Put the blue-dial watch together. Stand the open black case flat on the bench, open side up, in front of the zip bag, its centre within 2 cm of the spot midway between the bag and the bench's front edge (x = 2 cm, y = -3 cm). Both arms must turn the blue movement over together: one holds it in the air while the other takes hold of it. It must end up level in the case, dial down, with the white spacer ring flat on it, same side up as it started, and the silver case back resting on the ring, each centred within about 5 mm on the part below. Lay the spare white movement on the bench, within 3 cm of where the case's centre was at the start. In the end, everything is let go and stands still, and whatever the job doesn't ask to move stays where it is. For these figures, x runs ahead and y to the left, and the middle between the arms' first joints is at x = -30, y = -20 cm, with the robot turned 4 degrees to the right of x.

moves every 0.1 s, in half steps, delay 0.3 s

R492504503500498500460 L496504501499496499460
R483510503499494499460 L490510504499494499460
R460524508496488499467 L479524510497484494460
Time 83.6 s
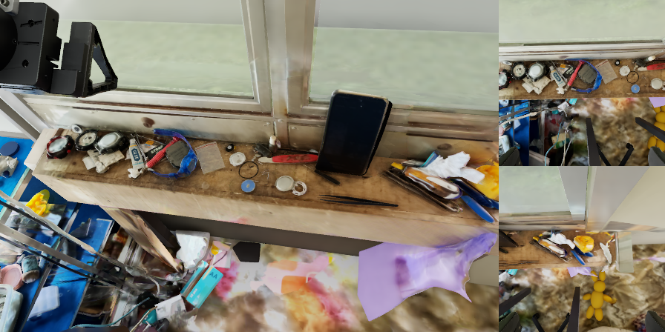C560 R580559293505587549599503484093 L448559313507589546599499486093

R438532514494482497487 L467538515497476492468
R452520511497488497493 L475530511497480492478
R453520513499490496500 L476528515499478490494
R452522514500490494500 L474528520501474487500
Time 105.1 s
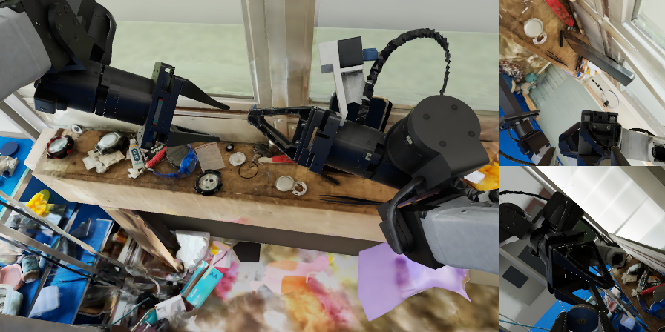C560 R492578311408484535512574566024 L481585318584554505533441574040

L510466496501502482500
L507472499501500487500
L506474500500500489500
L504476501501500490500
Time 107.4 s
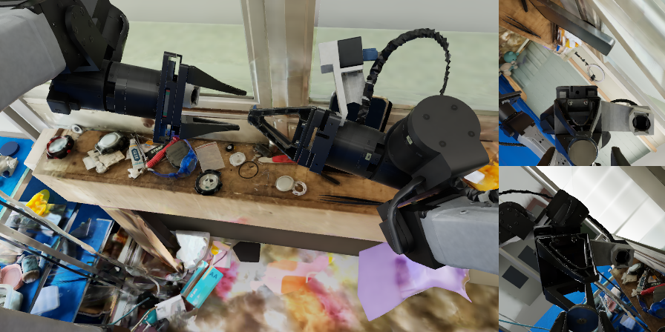C560 R492578311408484535512574566024 L488579317593537501525435571040

L511498494
L508500494
L504500496
L504500496
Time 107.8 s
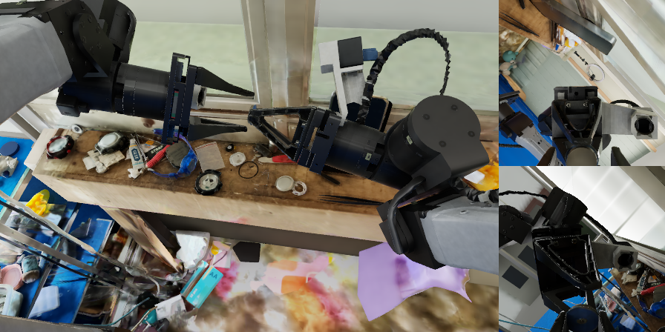C560 R492578311408484535512574566024 L490579317593536501525435572040

L504500493501500501495
L504500493501500501495
L503500494501500501491
L503500497501500501491
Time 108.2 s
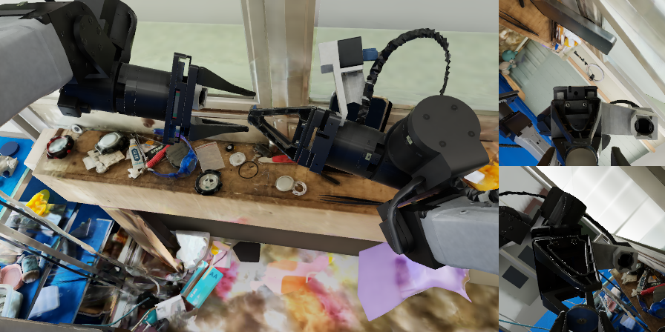C560 R492578311408484535512574566024 L490579317593536501524435572039

L500502500501500501491
L500504500500500503491
L500502500501500501491
L499502501501500501491
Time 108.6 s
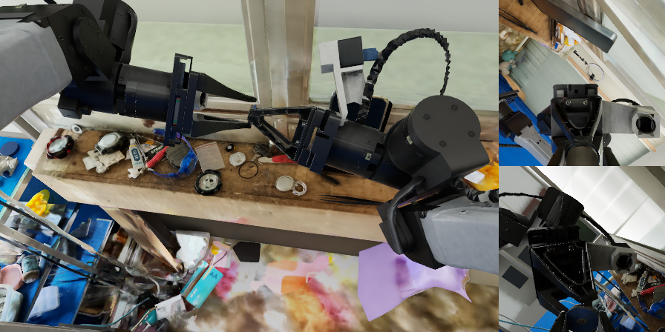C560 R492578311408484535512574566024 L491579316593536501524435572027

L499502501501500501495
L499502501501500501495
L499502501501500501495
L499502501501500501506
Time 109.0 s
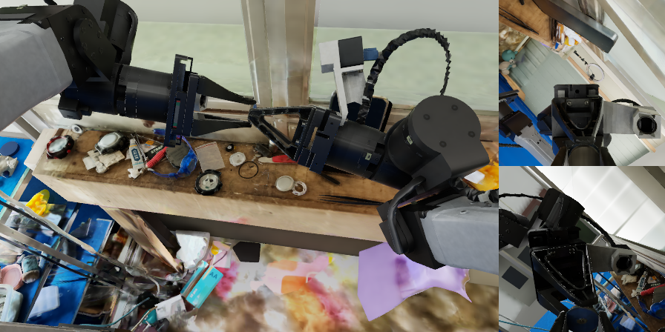C560 R492578312408484535512574566024 L491579316593536501524435572024

hold
hold
R500502500499498501520
R500502500499498501520
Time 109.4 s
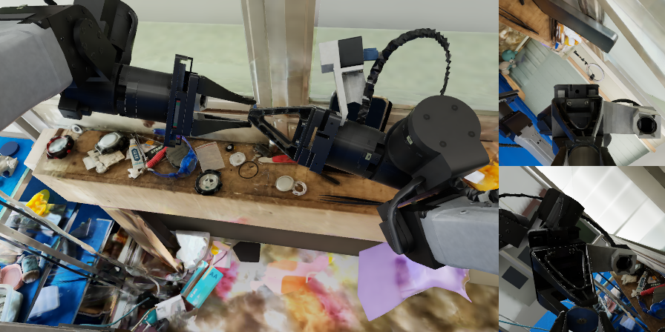C560 R492578312408484535512574566024 L491579316593536501524435572024

R499500501500500500513
hold
hold
hold
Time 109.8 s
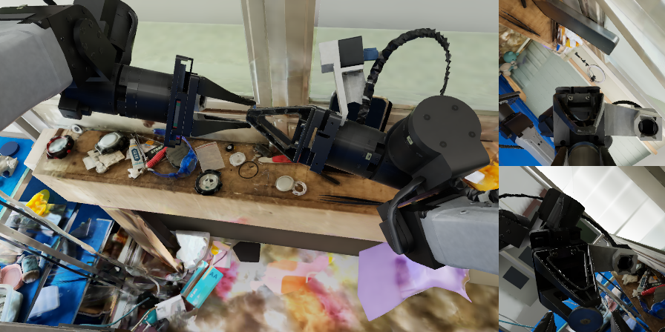C560 R492577311408484535512575566043 L491579316593537501525435572024

R504504501 L497496500
R510504499 L493496501
R521506493501498496500 L482502504501502504500
R533506487501498493500 L472506506503502508500
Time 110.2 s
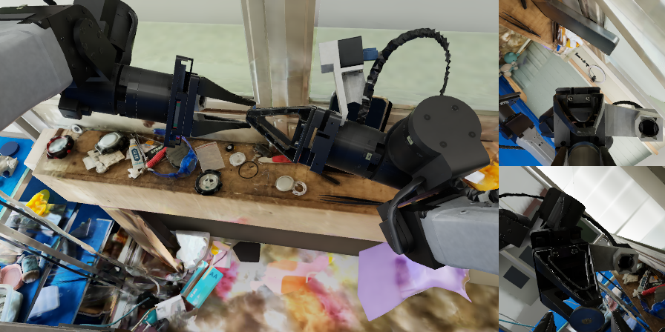C560 R492577311408484535511575566043 L491579316593538501525435571024

R544506482506496483500 L463522506508504520500
R545504475509492472500 L460540500513508530500
R543510469510488462500 L460550494515512538500
R540526466506486455500 L459554496518512544500
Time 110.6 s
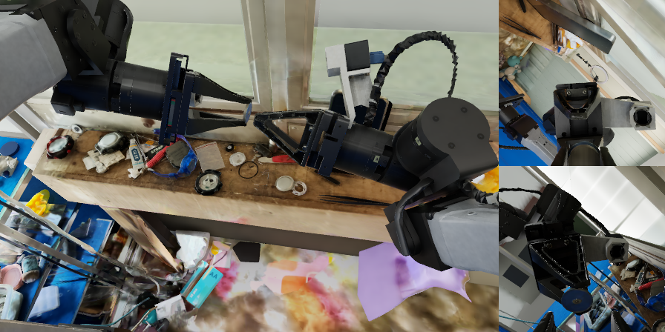C560 R495579311407486535513575565043 L489579316592539502528432568024

R538538468503484452500 L456556496518512547500
R540542469502484451500 L455558497520512548500
R543546466500484449500 L453556496523512548500
R544552462500484449500 L455554494524512550500
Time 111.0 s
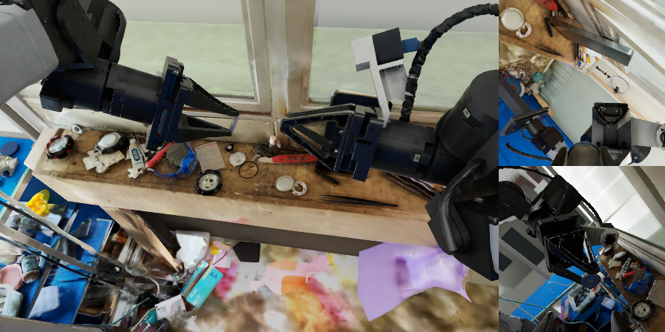C560 R503577307405498532522566571043 L484584316584554502543432559024

R548556458497482449500 L455554494524512550500
R550558453499482450500 L456554496527512550500
R552556453500482449500 L462556501527514550500
R554560455499484448500 L465558504527514550500
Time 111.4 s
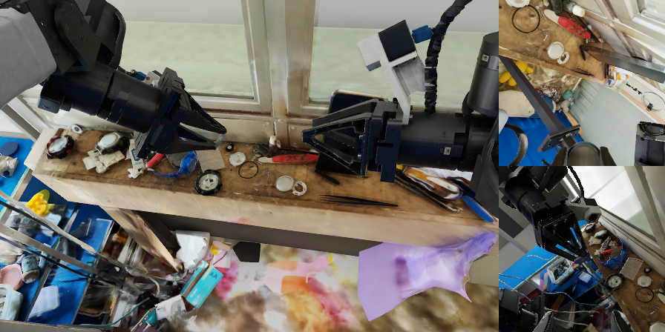C560 R509580305406519528534556576043 L479591315570571504561437549024

R555560456499484448500 L469558511527512550500
R557556458499484448500 L470560515530512550500
R558552459500484449500 L470558518530510550500
R558548462500484449500 L470556521531510551500
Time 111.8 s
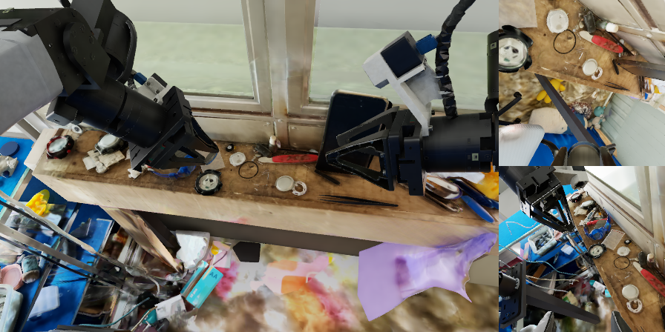C560 R517586302411540523541543581043 L475598313553584508577448537024

R559546463500486449500 L469554525532510550500
R561544465500486449500 L470552527532510550500
R559540466502486451500 L469546528532508547500
R555530470502488456500 L470540530532506544500
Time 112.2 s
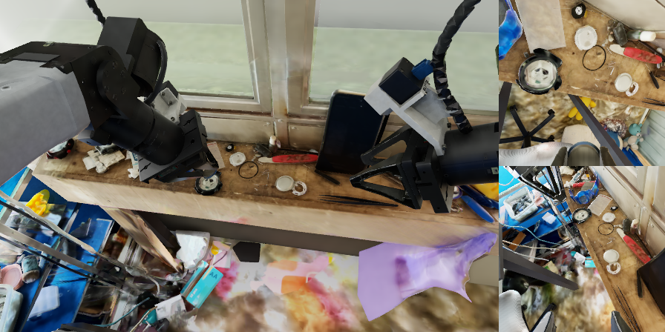C560 R525592298422560520545529585043 L474608312534593515590464524024

R547520473503488463500 L473528530530504535500
R540514475501490470500 L476520530527502530500
R533510476500492475500 L480514528523502526500
R527510476499494479500 L483512523520502523500
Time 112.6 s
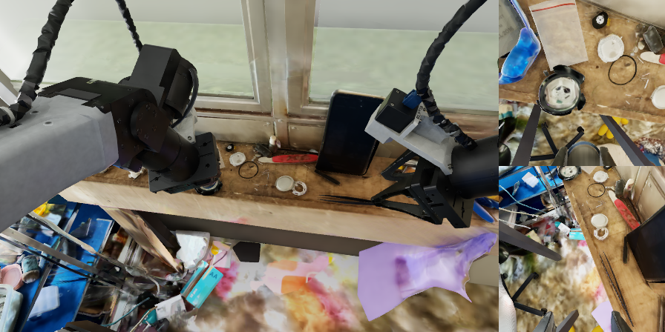C560 R532599295437575518545517588043 L472616312516596523597481514024

R524510476497496480500 L484512518518500521500
R523510475496496484500 L484514516516500518500
R521512473494496486500 L484514516516500518500
R520514472493496484500 L484512516514500517500
